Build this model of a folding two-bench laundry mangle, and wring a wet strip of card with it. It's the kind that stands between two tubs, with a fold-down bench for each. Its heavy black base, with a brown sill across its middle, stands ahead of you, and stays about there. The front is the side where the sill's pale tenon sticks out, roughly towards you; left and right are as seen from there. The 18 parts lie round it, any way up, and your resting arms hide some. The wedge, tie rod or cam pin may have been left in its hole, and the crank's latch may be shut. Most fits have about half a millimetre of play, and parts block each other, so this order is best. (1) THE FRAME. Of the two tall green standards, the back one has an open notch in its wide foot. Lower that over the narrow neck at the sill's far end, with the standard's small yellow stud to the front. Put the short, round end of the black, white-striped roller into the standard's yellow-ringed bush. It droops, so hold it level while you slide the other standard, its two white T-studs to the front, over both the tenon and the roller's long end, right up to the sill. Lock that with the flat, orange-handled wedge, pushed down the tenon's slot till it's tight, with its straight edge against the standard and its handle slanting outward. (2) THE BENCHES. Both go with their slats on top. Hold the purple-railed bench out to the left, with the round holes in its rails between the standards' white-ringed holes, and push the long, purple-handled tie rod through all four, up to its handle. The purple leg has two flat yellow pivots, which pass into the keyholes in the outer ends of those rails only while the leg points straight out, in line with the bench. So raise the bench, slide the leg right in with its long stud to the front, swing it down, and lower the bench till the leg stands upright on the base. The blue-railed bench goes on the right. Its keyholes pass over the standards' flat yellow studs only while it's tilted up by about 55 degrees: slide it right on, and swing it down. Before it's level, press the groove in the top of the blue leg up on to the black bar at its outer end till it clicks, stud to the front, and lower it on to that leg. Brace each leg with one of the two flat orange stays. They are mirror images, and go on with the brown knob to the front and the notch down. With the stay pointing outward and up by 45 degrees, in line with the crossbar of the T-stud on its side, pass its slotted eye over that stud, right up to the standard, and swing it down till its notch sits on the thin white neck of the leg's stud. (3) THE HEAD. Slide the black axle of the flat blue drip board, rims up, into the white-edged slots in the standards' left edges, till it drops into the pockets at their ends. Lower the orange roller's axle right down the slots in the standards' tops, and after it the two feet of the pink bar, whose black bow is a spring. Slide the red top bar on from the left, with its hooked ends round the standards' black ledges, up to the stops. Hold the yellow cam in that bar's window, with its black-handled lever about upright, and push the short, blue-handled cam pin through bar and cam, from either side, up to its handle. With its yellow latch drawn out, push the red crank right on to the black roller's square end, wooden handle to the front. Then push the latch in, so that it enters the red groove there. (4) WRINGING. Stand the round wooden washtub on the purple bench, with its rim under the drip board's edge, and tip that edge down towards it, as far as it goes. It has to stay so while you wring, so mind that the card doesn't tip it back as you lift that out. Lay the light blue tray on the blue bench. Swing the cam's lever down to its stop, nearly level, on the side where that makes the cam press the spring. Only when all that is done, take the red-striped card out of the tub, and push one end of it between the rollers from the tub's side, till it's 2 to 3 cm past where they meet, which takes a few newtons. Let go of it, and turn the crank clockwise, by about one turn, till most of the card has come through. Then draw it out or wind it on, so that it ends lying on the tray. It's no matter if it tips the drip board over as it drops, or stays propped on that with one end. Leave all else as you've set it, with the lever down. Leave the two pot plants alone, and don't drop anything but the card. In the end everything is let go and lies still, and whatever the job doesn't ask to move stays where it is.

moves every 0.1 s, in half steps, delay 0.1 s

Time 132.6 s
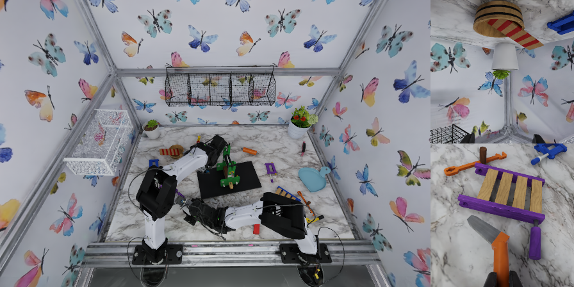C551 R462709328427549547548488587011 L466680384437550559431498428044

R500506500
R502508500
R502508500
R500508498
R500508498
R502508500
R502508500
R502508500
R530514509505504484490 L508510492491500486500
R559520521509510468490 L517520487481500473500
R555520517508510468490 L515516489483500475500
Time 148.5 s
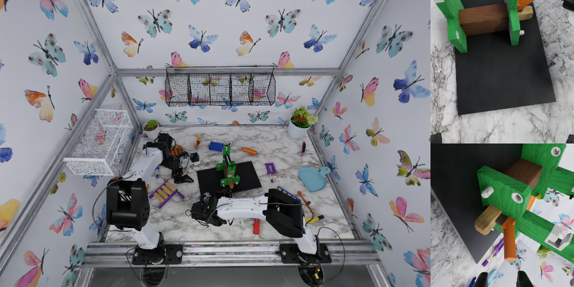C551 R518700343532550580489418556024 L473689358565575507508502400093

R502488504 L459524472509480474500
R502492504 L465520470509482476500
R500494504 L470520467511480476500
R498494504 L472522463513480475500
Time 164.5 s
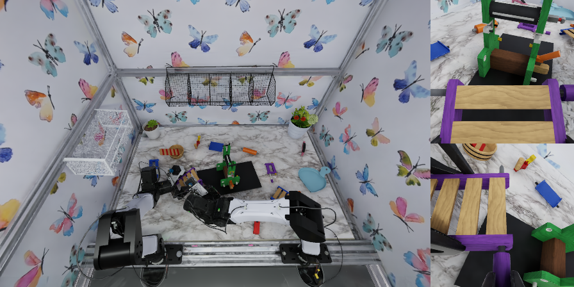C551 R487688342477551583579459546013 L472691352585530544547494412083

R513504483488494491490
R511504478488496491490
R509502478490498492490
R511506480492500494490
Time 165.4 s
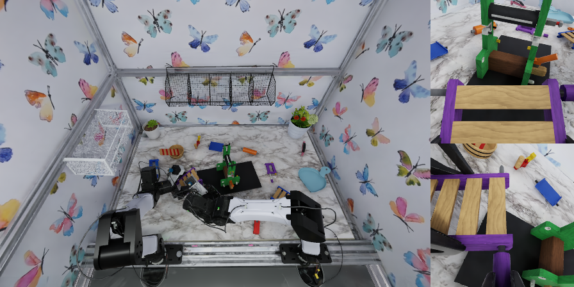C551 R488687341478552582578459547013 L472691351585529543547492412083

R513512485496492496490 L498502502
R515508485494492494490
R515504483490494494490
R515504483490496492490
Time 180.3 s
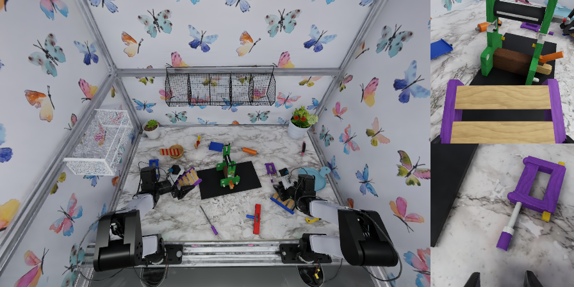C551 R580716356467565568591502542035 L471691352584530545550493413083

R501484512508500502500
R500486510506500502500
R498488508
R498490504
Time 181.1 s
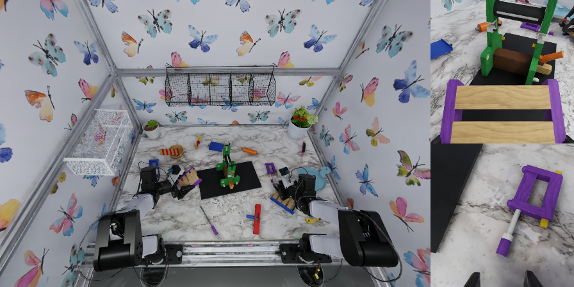C551 R579715358466563570590502543035 L471691352584530545550493413083

R502496504
hold
hold
hold
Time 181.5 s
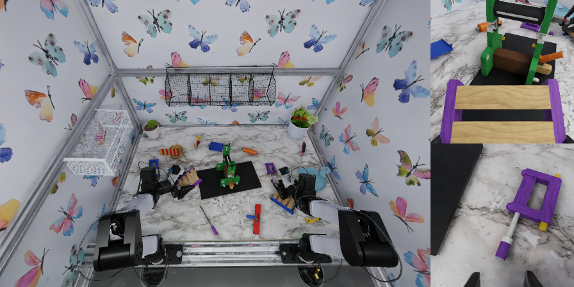C551 R579714358466562570590502543035 L471691352584530545550493413083

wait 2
R496514510
R489526524
R484534533
R484532537
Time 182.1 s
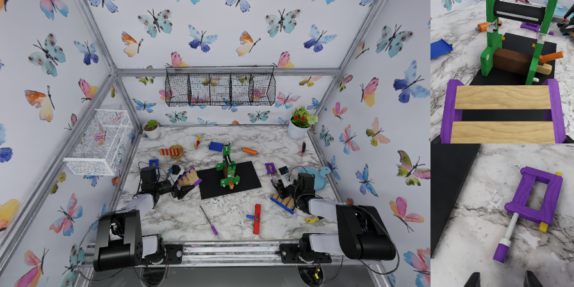C551 R579717359465563569590503543035 L471691352584530545550493413083

R488516535508504496500
R494508532508504496500
R499502522508504496500
R503502514506504496500
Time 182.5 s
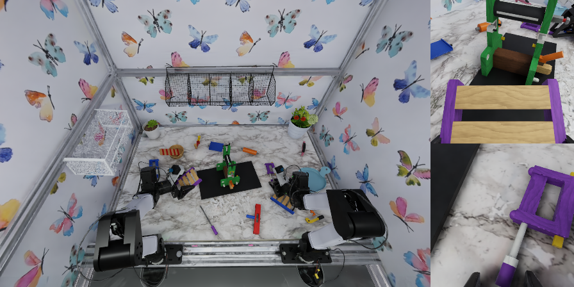C551 R576720364465563569590503543035 L471691352584530545550493413083

R502504508502504498494
R502506502500504498494
R502510500
R502510500
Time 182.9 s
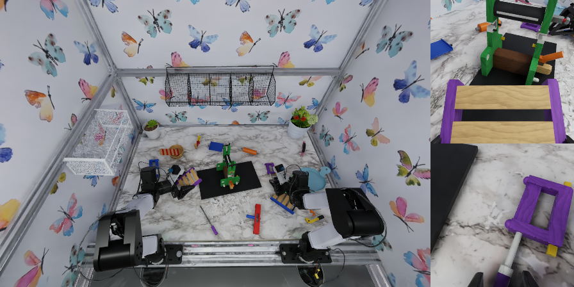C551 R576719365465561571590502543031 L471691352584530545550493413083

R502510498
R502506498
R500504498500500498493
R500504498498500498493
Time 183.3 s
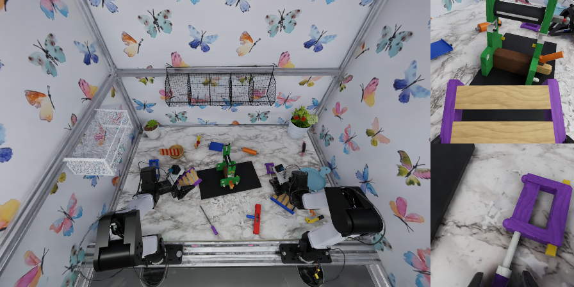C551 R577720365467562571591501541029 L471691352584530545550493413083

R498504496
R500504496
R500504496
R500504496
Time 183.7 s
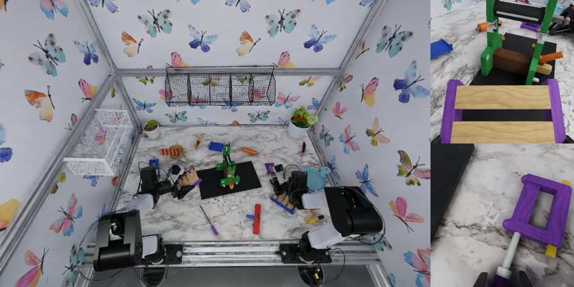C551 R577720365467562571591501541024 L471691352584530545550493413083

R500504496498500500476
R500504496498500500476
R498504494498498502490
R500504494498498500491
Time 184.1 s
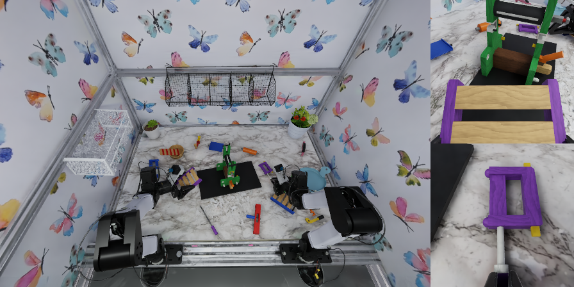C551 R577720366467561572591500541010 L471691352584530545550493413083

R500504494498498500491
R498504494498498502491
R500494494
R500484496
R498472496
R500458500
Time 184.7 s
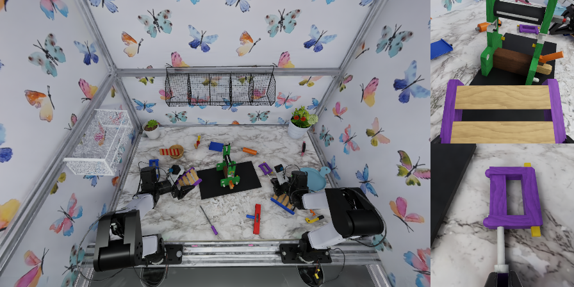C551 R576720365467562571591501542010 L471691352584530545550493413083

R500440508
R499426514506500500491
R499440516506500500491
R499464512
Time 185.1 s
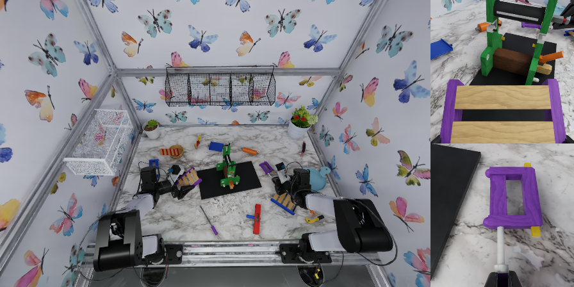C551 R576713364466563570591502542010 L471691352584530545550493413083

R502484508
R502488508
R501482514508500500491
R499478516510500500491
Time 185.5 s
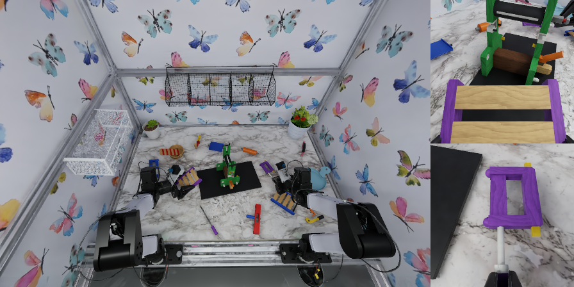C551 R576713363466565568591503542010 L471691352584530545550493413083

R499478516510500500491
R499478516510500500491
R501480514508500500491
R499484512508500500491
R500488506
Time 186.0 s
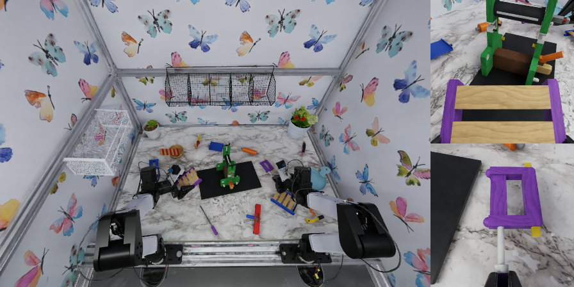C551 R576711364466563570591502542010 L471691352584530545550493413083

R500494502
hold
hold
R500504496
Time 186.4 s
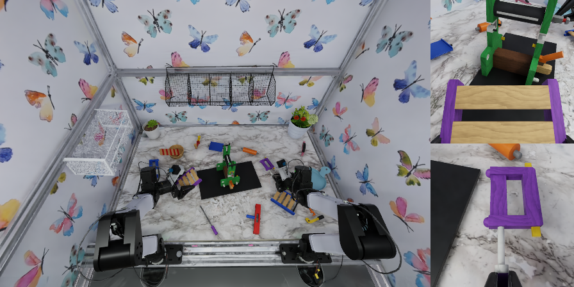C551 R576709365466561571591501542010 L471691352584530545550493413083

R500504496
R500504496
R500504496
R500504498
R500504498
R500504498
R500504498
R500504498
R500504498
R500504498
R486496495496498498491 L500506504492496502490
R474486493494496496491 L500512510484490505490
R458464496496492494491 L497514512480488509490
R448442504502490494491 L495516514478486509490
R450436508504492494491 L493516512478486509490
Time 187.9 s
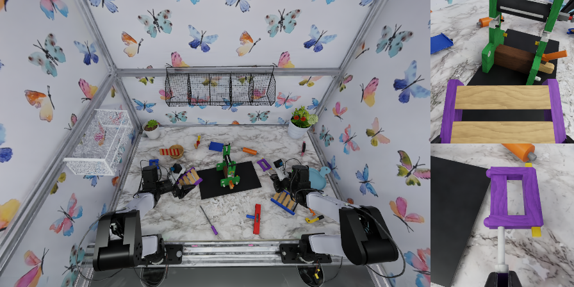C551 R571707364463562569588500547010 L472692353582534546552490415083

R452438500502494496491 L499514516473484513490
R454442492500496496491 L505508520471482517490
R456442490502496496491 L509504524471482519490
R457438486502496496491 L507504522469478521490
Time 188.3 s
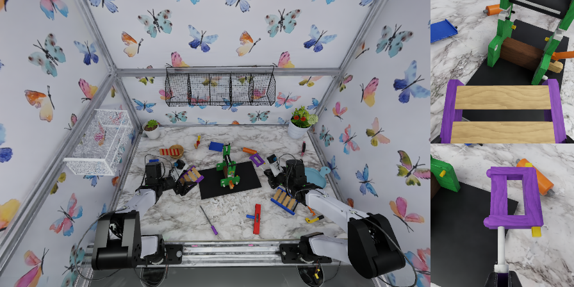C551 R561696364458560568584497554010 L473692356577544546557485419083

R457436482504494496491 L503506518467476522490
R459438480504496496491 L501508516467476522490
R463434474504496496491 L500506510469474525490
R465434472504496498491 L498506508469472527490
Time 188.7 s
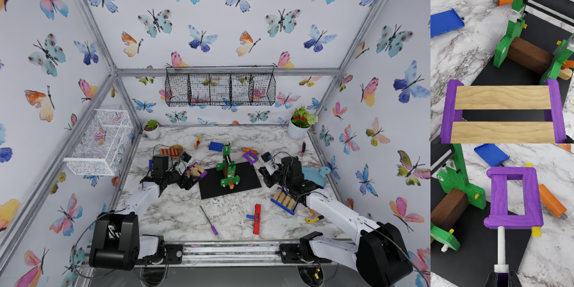C551 R552686361453557567579494561010 L476689360569555547564483425083

R467434472504496498491 L496508504471472527490
R470434467504496498491 L496498504475474527490
R470434461502496498491 L498494502477474527490
R474436459502496498491 L500490500479476527490
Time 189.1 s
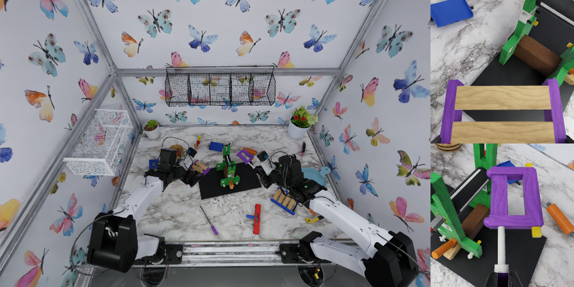C551 R545675356447554566575492566010 L479686361558566547572484433083

R476442451500490500491 L498488496483476525490
R477450443498486500491 L496486494485476525490
R475454435496482502491 L496484494487478527490
R480466451496486500491 L492490496491482522490
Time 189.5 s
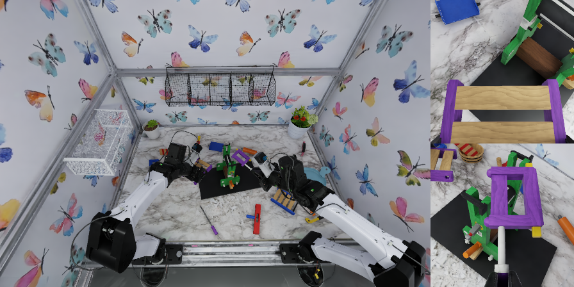C551 R540666348441552562569491572010 L482680361548574548578489439083

R485484443488482499491 L490486496493482522490
R487504431482474499491 L490484492493480524490
R486522419474472501491 L490484496495484520490
R484528419472472503491 L490494500495488514490
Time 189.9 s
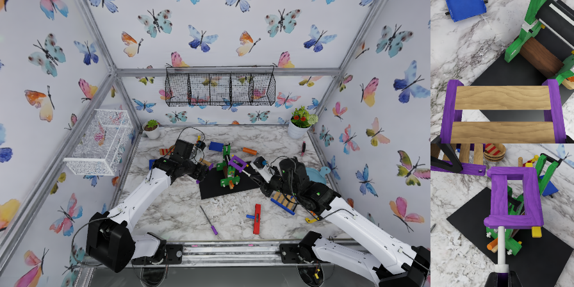C551 R537664340435555553561495579010 L484675360539577549582495443083

R483552427470478497491 L480514499494488510490
R483578435470484491491 L482518501494490510490
R487584445473488489491 L486514503496492508490
R474580457479482483491 L488514503496494506490
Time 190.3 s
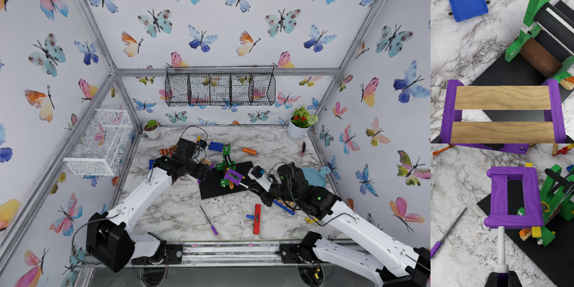C551 R534671329430561538550504586010 L484674359536579550584496445083

R458570464485476479491 L492510502496496506490
R461552474489478481491 L494504502
R447528477497474488491 L496500502
R433500483504470494491 L500496502
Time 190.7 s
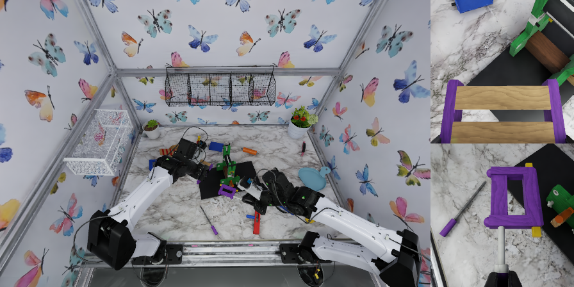C551 R529683323434571523541509591010 L483676359533581548585497447083

R433486485506472498491 L500494502
R429468481510468504491 L500496502
R431456471514468511491
R443458473512472511491
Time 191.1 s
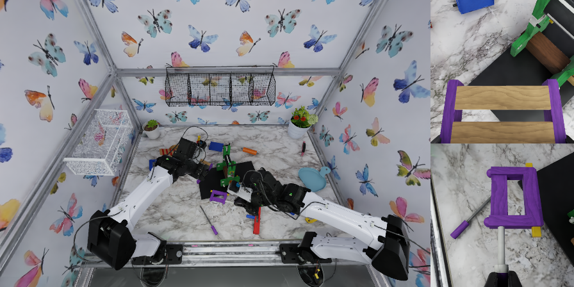C551 R520683320433573514528507596010 L483676359533581549585498447083

R441450477509480512491
R439444483507488512491
R437442483507492512491
R432438491505500512491
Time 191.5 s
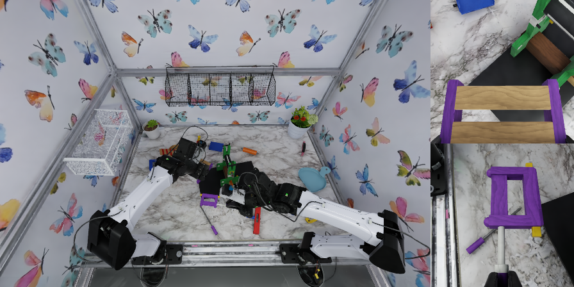C551 R511676316428568509515504599010 L483676359533581549585498447083

R432440499503510512491
R430440505501514512491
R423450510495520512491
R415462518491526512491
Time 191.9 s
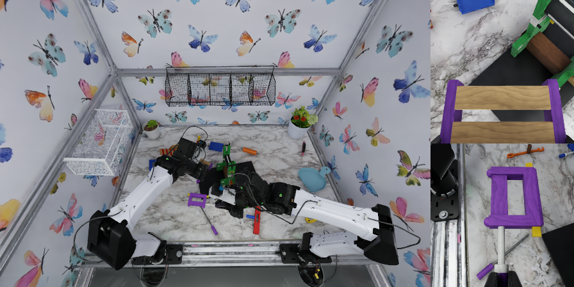C551 R500668313424564509514504599010 L483676359532581549585498447083

R425474520490526510491
R438500533490530506491
R454516542490532504491
R460522546490532502491
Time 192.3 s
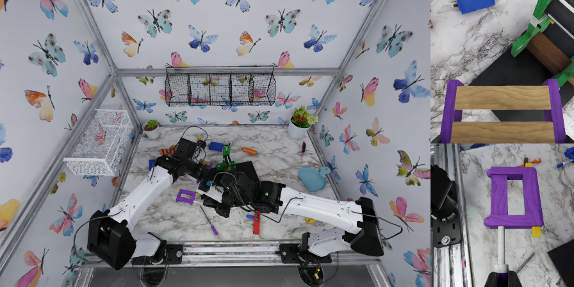C551 R490666314423562511521509597010 L483676359532581549585498447083

R468514537494524502491
R472500537496524506491
R474490537498522508491
R474488537498522510491
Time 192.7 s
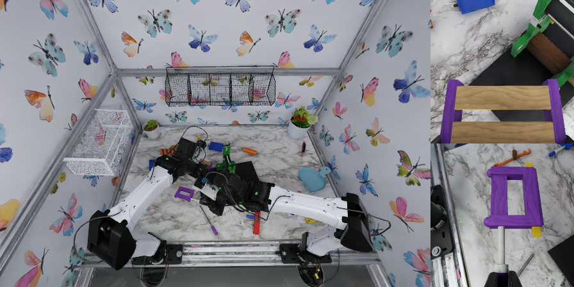C551 R486672318426565516532515594010 L483676359532581549585498447083

R477490531500518508491
R487492531500516506491
R492490532502512504491
R496490534502512504491
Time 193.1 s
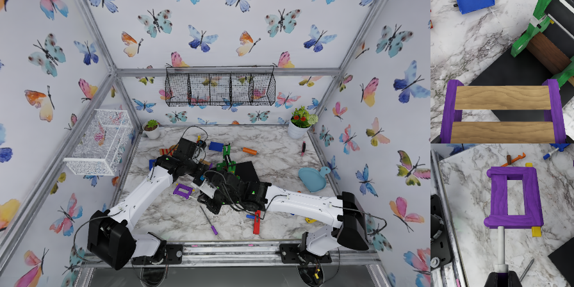C551 R485672320425564518537517591010 L483676359532581549585498447083

R498492534502510504491
R496494532502508504491
R495494526502506504491
R493496518502506502491
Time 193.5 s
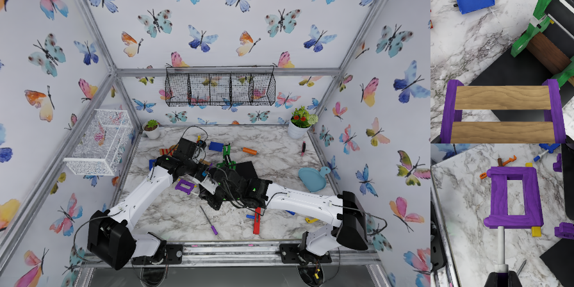C551 R486672324425563521540517590010 L483676359532581549585498447083

R492496510
R492498508
R492498508
R492498508
R492496508
R494492506
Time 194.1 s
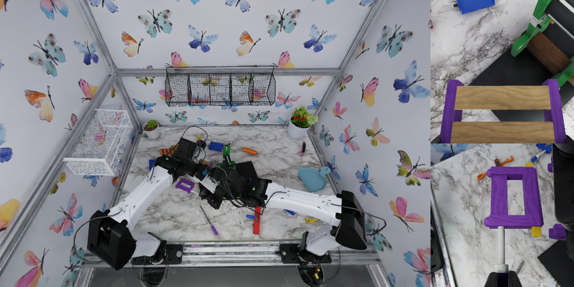C551 R486673325426563521541518590010 L483676359532581549585498447083

R496490504
R498494504
hold
hold
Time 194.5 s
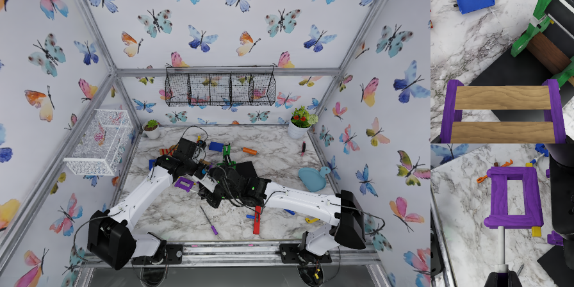C551 R485672326425562522541518589010 L483676359532581549585498447083

hold
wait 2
R498496496
R494494490
R496494492500498502491
